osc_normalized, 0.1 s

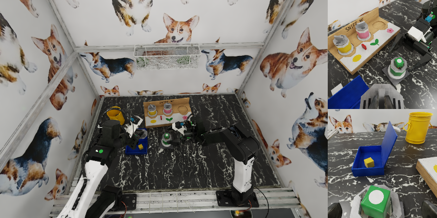R 328 25 90, 5 97 -23, 100 -5 0, 90. L 265 169 240, 63 -58 -52, -68 -73 0, 8. Camera -119 58 878, 64 -1 -77, -3 -100 -1

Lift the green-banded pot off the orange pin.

[0.001, 0.008, -0.041, 0.000, -0.001, -0.006, -1.00, 0.000, 0.000, 0.000, 0.000, 0.000, 0.000, 1.00]
